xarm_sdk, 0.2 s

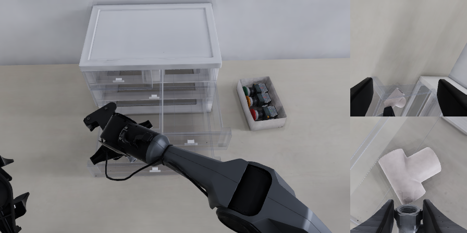R 349 162 66, 38 14 -92, 55 -83 10, 28. L 208 348 190, 60 9 -79, 72 36 59, 67. Camera 12 32 697, 56 -1 -83, -2 -100 0
right.set_servo_cartesian([349.5, 162.4, 66.3, 173.7, -22.9, 36.3])
right.set_gripper_position(242)
left.set_servo_cartesian([208.4, 347.8, 189.7, 143.4, 8.9, 110.1])
left.set_gripper_position(575)

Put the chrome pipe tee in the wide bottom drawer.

right.set_servo_cartesian([355.5, 151.8, 57.5, 172.7, -21.6, 35.8])
right.set_gripper_position(198)
left.set_servo_cartesian([208.3, 347.9, 189.6, 143.4, 8.9, 110.1])
left.set_gripper_position(578)
